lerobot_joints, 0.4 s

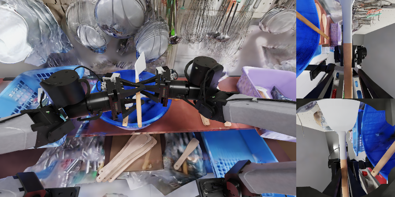R joints 31 73 40 30 -49 90, 247 -9 267, 17 98 -4, -7 -3 -100, 15. L joints -43 66 35 31 32 -92, 212 -8 267, 25 -97 -3, 4 -2 100, 55. Camera -69 -5 558, 67 -6 -74, -6 -100 3
{"right_j1.pos": 30.8, "right_j2.pos": 73.5, "right_j3.pos": 40.1, "right_j4.pos": 29.6, "right_j5.pos": -49.0, "right_j6.pos": 90.0, "right_grip.pos": 17, "left_j1.pos": -43.5, "left_j2.pos": 66.4, "left_j3.pos": 34.5, "left_j4.pos": 31.1, "left_j5.pos": 32.0, "left_j6.pos": -91.7, "left_grip.pos": 60}

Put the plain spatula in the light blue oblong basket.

{"right_j1.pos": 31.0, "right_j2.pos": 74.9, "right_j3.pos": 40.6, "right_j4.pos": 32.5, "right_j5.pos": -47.3, "right_j6.pos": 89.1, "right_grip.pos": 0, "left_j1.pos": -44.2, "left_j2.pos": 67.5, "left_j3.pos": 36.5, "left_j4.pos": 32.4, "left_j5.pos": 30.1, "left_j6.pos": -91.2, "left_grip.pos": 0}
